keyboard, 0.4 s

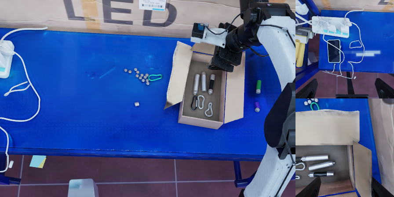R 250 748 446, -28 94 16, 24 -10 97, 79. L -361 558 264, -2 90 44, 100 0 3, 95. Camera 853, 7 92 38, 100 -8 0

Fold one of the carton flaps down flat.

R> a3 f15 s18 k3 e1 j4
